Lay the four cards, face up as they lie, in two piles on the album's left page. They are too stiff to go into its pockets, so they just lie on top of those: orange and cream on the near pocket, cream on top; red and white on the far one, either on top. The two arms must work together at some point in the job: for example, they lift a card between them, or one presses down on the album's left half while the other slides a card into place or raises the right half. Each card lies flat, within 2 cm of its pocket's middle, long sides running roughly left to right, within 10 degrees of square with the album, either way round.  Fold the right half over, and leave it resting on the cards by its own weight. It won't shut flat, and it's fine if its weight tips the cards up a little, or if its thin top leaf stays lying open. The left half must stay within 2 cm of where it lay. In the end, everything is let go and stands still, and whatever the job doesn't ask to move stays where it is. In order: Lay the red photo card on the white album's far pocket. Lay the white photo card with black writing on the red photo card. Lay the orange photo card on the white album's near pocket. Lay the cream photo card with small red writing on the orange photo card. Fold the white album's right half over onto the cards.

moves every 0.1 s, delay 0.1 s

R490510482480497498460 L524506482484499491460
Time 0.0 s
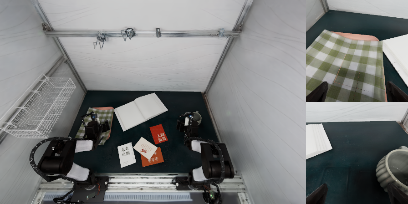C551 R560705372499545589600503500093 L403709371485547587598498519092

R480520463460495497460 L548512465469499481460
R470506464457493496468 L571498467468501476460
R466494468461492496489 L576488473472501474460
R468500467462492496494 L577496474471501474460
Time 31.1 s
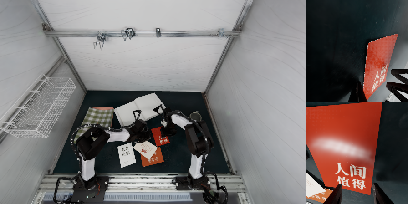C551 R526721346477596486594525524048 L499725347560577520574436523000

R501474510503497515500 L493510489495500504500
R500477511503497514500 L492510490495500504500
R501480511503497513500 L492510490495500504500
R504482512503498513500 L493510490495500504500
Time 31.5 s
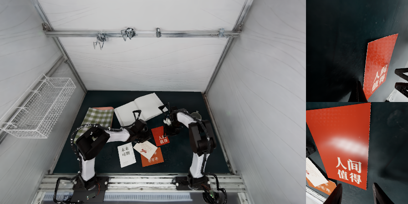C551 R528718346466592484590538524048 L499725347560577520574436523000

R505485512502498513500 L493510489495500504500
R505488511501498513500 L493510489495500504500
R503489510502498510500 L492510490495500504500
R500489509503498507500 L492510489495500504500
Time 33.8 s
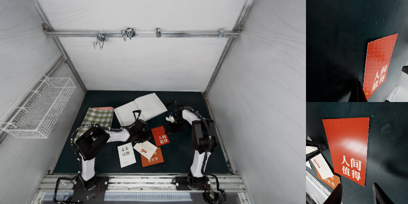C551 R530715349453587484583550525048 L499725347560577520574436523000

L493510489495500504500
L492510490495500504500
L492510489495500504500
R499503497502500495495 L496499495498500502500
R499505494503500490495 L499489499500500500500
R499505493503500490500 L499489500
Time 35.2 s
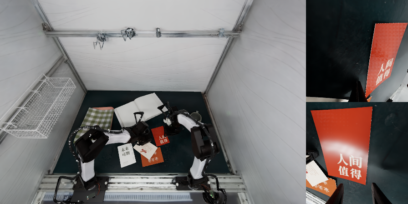C551 R527716345474596492592528529044 L499725341556581517577442525000

R504509493503501488500 L512478496502500494500
R503510491503501487500 L513478495502500494500
R503509492503501488500 L512479495502500494500
R504508495502501490500 L511478498502500494500
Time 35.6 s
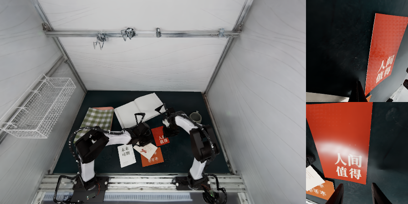C551 R527717343482598494594519529044 L501725339555582517578442525000

R505507497501501493500 L509478500502500494500
R505506498501500495500 L508478502502500494500
R504506497500500496500 L508478502502500494500
R504506497500500496500 L508478502503500494500
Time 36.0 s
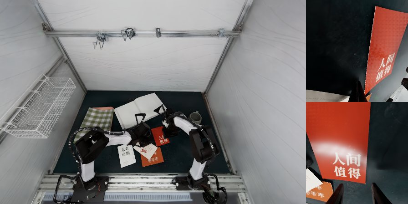C551 R528717343486599495595515528044 L501725338555582517578442526000

R503505497500500497500 L508478502503500494500
R501503498 L508479503503500494500
R501502499 L509479506503500493500
L509481509504500493500
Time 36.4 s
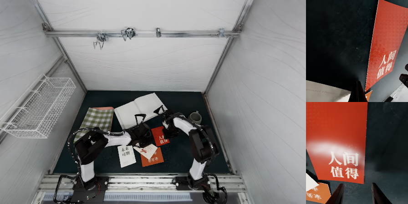C551 R528719342488599495595512528044 L501723337555582516578443526000

L508485508504500494500
L507490507503500495500
L506493505502500497500
L505495504
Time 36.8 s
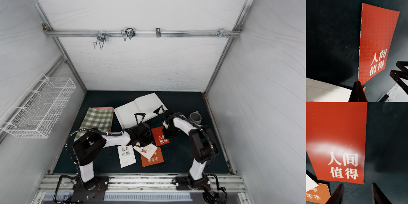C551 R528719343489599495595512528044 L502721338558579518575439525000

L503496503
L503496503
L503497502
L502498502
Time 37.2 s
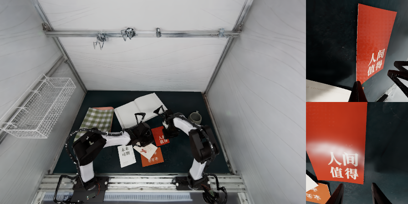C551 R529719342489599495595512528044 L503720338559579518575438524000

hold
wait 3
R498505500 L500506501
R497510500500499500500 L500511502
R497514500 L500515502
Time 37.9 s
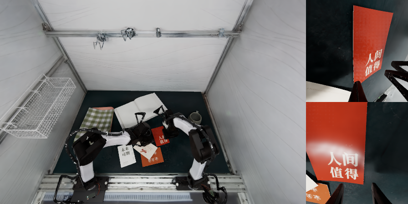C551 R529719342489599495595512528044 L504719339560578519574438524000

R497516500 L499520501
R497515500 L498521499
R498513500 L495522497498500503500
R498512500 L493522495497500503500
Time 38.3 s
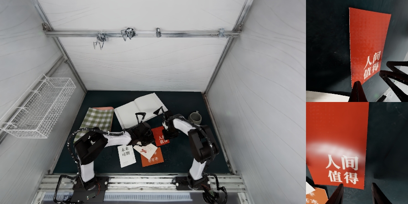C551 R528722342488599496595512529044 L505720340561577520573436523000

R498511500 L491524494497500504500
R499511499 L489527492496500506500
R499511498 L487529491495500506500
R499511498 L487528491495500506500
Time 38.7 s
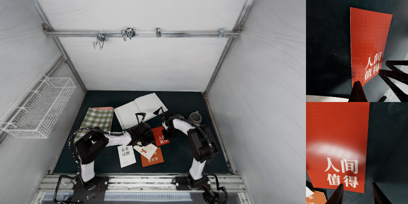C551 R528723343488599497595512529044 L505722340561577520573436523000

R499510498 L487526492495500506500
R499509498 L489523493496500505500
R499508498 L490521493496500505500
R499508498 L490520494497500505500
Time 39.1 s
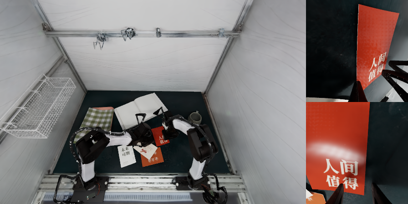C551 R528724343488599497595512529044 L504723339560578519574437524000

R500506498 L490520494497500505500
R500503499 L490520494496500505500
R500502499 L491518494497500504500
R500502499 L492513495498500504500
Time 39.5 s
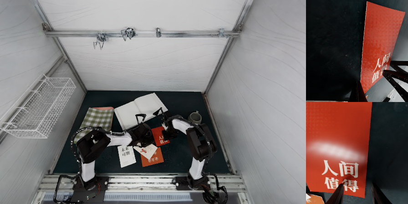C551 R528725343488599496595512529044 L504725339559578518575438524000

R500502499 L492513495498500504500
R500502499 L492513495497500504500
R500502499 L492512495497500504500
R500502499 L492512495497500504500
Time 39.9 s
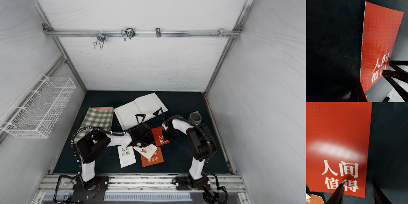C551 R528725343488599496595512529044 L504725339560578518574437524000

R500502499 L492512495497499505500
L492512495497499505500
L492512495497499505500
L492512495497499505500
L492512495497499505500
R497502499 L492512495497499505500
R495502498 L492512495497499505500
R493502497 L492512495497499505500
R491502497 L492512495497499505500
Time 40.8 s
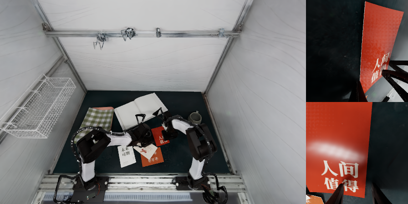C551 R528725343490599496595510529044 L504725339560578518574437524000

R489502496 L492512495497499505500
R487502495 L492512495497499505500
R486502495498500503500 L492512495497499505500
R486502494498500503500 L492512495497499505500
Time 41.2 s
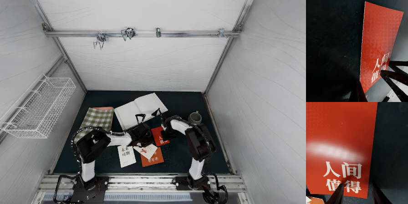C551 R526725342492600497595508529044 L504725339560578518574437524000

R486501494497500504500 L492512495497499505500
R486500494497500504500 L492512495497499505500
R488500494497500504500 L492512495497499505500
R490500495497500504500 L492512495497499505500
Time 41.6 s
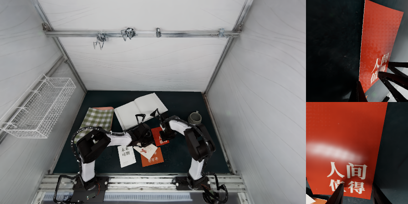C551 R524725342492600497595508529044 L504725339560578518574437524000

R492501496497500504500 L492512495497499505500
R493500496497500504500 L492512495497499505500
R493500496497500504500 L492512495497499505500
R493500496498500504500 L492512495497499505500
R493500496498500504500 L492512495497499505500
R493500496497500504500 L492512495497499505500
R493500496497500504500 L492512495497499505500
R493501496498500504500 L492512495497499505500
R493501496497500504500 L492512495497499505500
R493501496497500504500 L492512495497499505500
R493500496498500504500 L492512495497499505500
R491499495497500504500 L492512495497499505500
R490499494497500503500 L492512495497499505500
R490497493497500503500 L492512495497499505500
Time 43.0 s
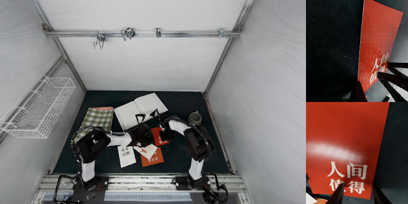C551 R524725342492600497595508529044 L504725339560578518574437524000

R490496493497499503500 L492512495497499505500
R490493493497499504500 L492512495497499505500
R490490493497499504500 L492512495497499505500
R490486493496499504500 L492512495497499505500
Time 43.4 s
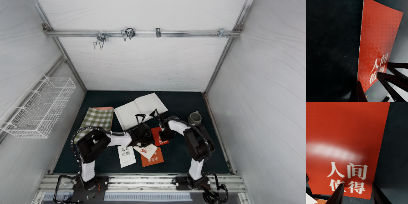C551 R524725342493600497595507529044 L504725339560578518574437524000

R490482493496499504500 L492512495497499505500
R489477496498499505500 L492512495497499505500
R487473498499499506500 L492512495497499505500
R487475499500500506500 L492512495497499505500
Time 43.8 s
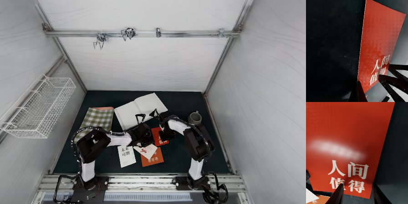C551 R524723341495600495595507529044 L504725339561578518574437524000

R487478499501500507500 L492512495497499505500
R487480500501500507500 L492512495497499505500
R487481500502499507500 L492512495497499505500
R487481500502499507500 L492512495497499505500
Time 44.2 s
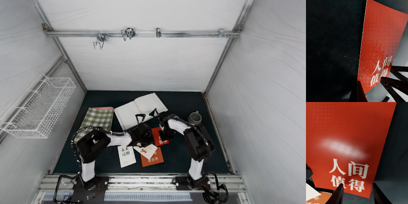C551 R524723341495600494596507529044 L504725339561578518574437524000

R487481500502499507500 L492512495497499505500
R488482500502499507500 L492512495497499505500
R488486501501499507500 L492512495497499505500
R490493501501500506500 L492512495497499505500
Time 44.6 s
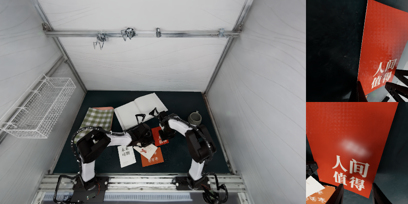C551 R523718340493600495595508529044 L504725339561577518574437524000

R492499501500500504500 L492512494497499505500
R502502504 L492512495497499505500
R511503507502502496500 L492512495497499505500
R512503507502502495500 L492512495497499505500
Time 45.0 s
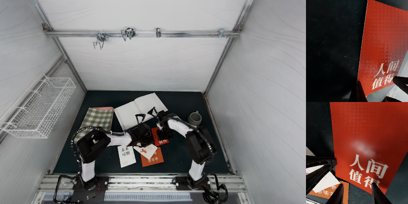C551 R517717339484599493594517531044 L504725339561577518574437524000

R511503505502501495500 L492512494497499505500
R510503505502501495500 L492512495497499505500
R508503503501501496500 L492512495497499505500
R505502501 L492512495497499505500
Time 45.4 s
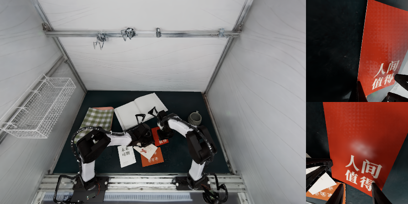C551 R520717340488599495594513530044 L504725339561577518574437524000

R503502500 L492512495497499505500
R501502499 L492512495497499505500
L492512495497499505500
R500502499 L492512495497499505500
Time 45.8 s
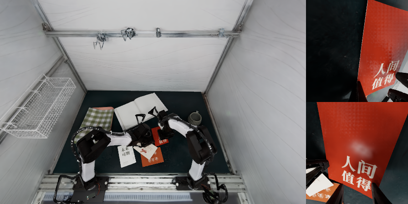C551 R520717340489599495595512530044 L504725339561577518574437524000

R500502499 L492512495497499505500
L492512494497499505500
L492512495497499505500
L492512495497499505500
L492512495497499505500
L492512494497499505500
L492512494497499505500
L492512494497499505500
L492512495497499505500
R499494499500500500519 L492512495497499505500
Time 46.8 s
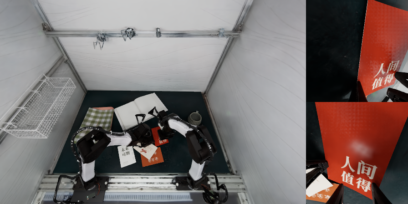C551 R520718340489599495595512530044 L504725339561577518574437524000

R499487499500500501519 L492512495497499505500
R507486511500500501511 L492512494497499505500
R515486522 L492512495497499505500
R512494528 L492512495497499505500
